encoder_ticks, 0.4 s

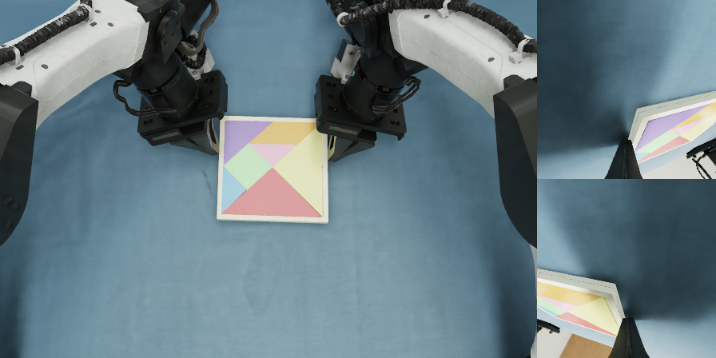R joints 26 126 90 -65 -24 27, 297 -86 15, -34 30 -89, -10 -96 -28, 0. L joints -28 125 88 -58 27 -30, 305 63 14, -28 -37 -88, 11 -93 36, 0. Camera 2 1 853, 30 -1 -96, 0 -100 1
2347,3481,3071,1310,1770,2355,0,1734,3471,3052,1388,2358,1711,0

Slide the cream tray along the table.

2343,3475,3069,1355,1761,2361,0,1742,3463,3048,1365,2342,1723,0
